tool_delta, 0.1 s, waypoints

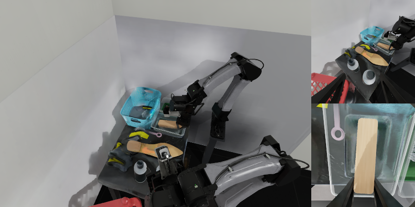R 134 776 645, -21 97 7, 25 -2 97, 39. L 14 594 312, -36 45 82, 91 -1 40, 79. Camera 821, 0 69 73, 100 0 0

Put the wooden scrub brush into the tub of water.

R502497509501501500461 L500500500500500501501
